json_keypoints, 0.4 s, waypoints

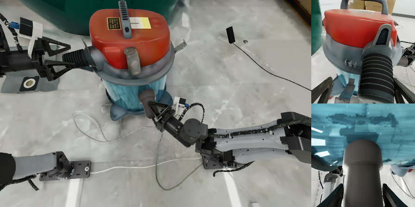R 178 -20 216, 72 70 -1, -1 -2 -100, 61. L 301 240 367, 34 -92 -20, -93 -36 6, 93. Camera -83 -1 727, 48 -7 -87, -7 -100 4
{"right": {"points": [92.1, -103.6, 217.7, 178.3, -19.2, 256.4, 177.8, -20.5, 175.5]}, "left": {"points": [259.8, 349.9, 391.4, 248.2, 219.3, 371.0, 353.5, 260.1, 363.8]}}

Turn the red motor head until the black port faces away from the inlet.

{"right": {"points": [90.3, -105.5, 216.8, 174.7, -19.5, 247.2, 174.3, -20.6, 182.6]}, "left": {"points": [321.1, 370.6, 391.1, 312.3, 240.2, 368.1, 417.2, 282.8, 365.3]}}
